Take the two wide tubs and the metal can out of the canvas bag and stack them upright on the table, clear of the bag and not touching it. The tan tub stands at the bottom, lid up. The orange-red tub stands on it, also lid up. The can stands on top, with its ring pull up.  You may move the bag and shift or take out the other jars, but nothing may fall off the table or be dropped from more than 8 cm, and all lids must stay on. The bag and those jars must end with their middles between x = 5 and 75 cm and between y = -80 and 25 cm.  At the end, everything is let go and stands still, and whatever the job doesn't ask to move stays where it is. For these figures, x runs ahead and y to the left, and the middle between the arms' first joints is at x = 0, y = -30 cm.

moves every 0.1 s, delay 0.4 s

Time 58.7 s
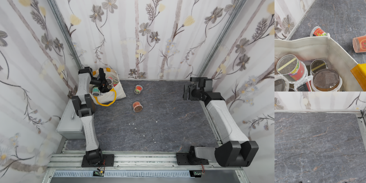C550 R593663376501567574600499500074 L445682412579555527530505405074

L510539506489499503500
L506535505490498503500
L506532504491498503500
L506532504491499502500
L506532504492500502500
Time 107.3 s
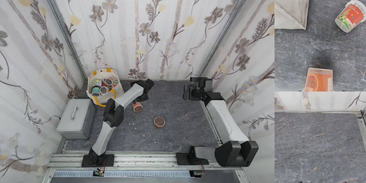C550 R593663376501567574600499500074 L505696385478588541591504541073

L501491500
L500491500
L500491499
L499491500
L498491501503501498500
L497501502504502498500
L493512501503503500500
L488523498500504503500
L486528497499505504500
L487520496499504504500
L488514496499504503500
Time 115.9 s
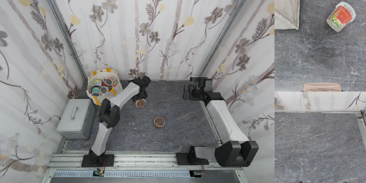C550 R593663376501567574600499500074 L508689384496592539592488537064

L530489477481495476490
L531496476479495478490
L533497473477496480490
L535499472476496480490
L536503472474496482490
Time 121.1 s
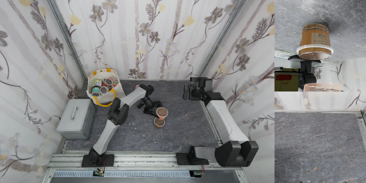C550 R593663376501567574600499500074 L546686352559566453563499578064

L498525485495500501490
L498519486496500500490
L498511487496500500490
L498504489497500499490
L499502491
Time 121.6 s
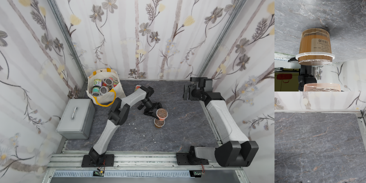C550 R593663376501567574600499500074 L547693351560565452563499578064

L499501491
L499499492
L499498492
L499498493499500499490
L498499495
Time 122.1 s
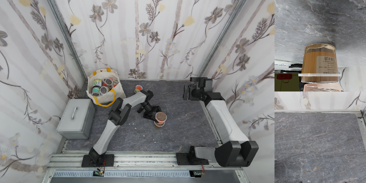C550 R593663376501567574600499500074 L546699350559565452563501578064

L497499495
L497499495
L497499495
L497499494
L497499495
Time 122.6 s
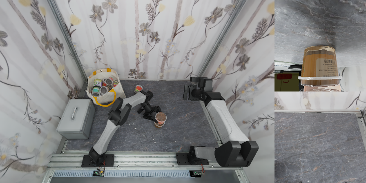C550 R593663376501567574600499500074 L547700349560564452563500578064

L498499495
L498499496
L498499496
L498499496
L498499496
L498499496
L499499497
L500499498
hold
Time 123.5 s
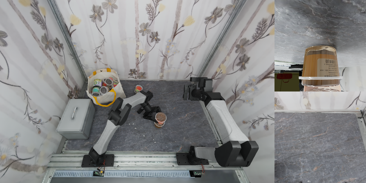C550 R593663376501567574600499500074 L546700349560564451563500578064

hold
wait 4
L500499499500500501514
L500499499500500501511
L500499499500500500509
hold
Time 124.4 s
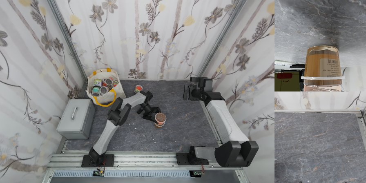C550 R593663376501567574600499500074 L546700348560564451563501578064

hold
hold
hold
L497502503500499501500
L494502506499498502500
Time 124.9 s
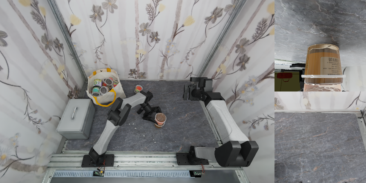C550 R593663376501567574600499500074 L546699348560564451563501578074

L488501511497496503500
L483501515496495504500
L476498521494492504500
L473496527492490503500
L481486523497493499500
L492476518503497495500
L498462512507499492500
L499449510509500490500
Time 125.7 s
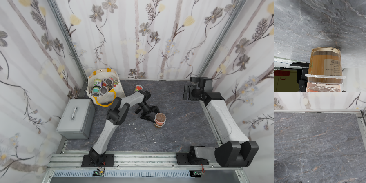C550 R593663376501567574600499500074 L540699352560563451558509581074

L496438512513501488500
L494434513516502488500
L489443516521502490500
L485453517524502493500
L482466517526503497500
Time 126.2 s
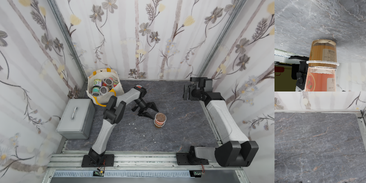C550 R593663376501567574600499500074 L538687355565561454555504583074

L480475518528503500500
L479480519530503503500
L477480519530503504500
L476479520531503505500
L476478520531503505500
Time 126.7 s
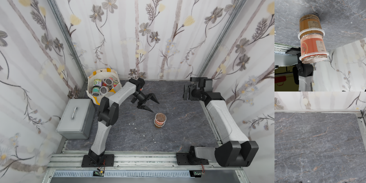C550 R593663376501567574600499500074 L534668358570564468557477579074

L476479520532503506500
L476479521532503507500
L473479523532502508500
L471479527532501508500
L464481531531500510500
